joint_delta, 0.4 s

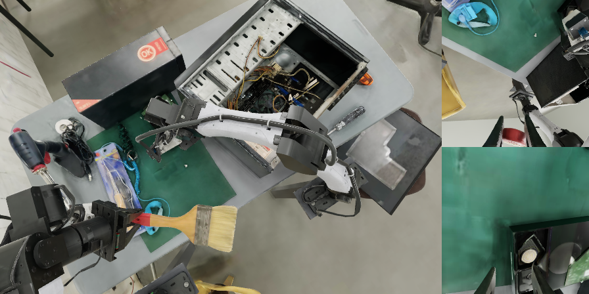R joints 40 133 109 -50 0 -59, 392 23 39, 21 19 -96, 96 14 24, 37. L joints -10 82 86 -91 31 -57, 215 186 243, -4 -51 -86, 74 -59 32, 20. Camera 157 11 796, 17 -10 -98, -52 -86 0

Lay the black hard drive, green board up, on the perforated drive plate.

R500521505503502499501 L500500500500500500480
